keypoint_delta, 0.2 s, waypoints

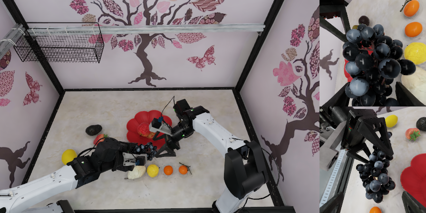R -14 702 365, -79 55 -26, -12 28 95, 91. L -104 736 356, 59 59 55, 4 66 -75, 66. Camera 889, 0 77 64, 100 0 0

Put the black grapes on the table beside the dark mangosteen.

R473526496496499499502503508 L500500500498473531502527469
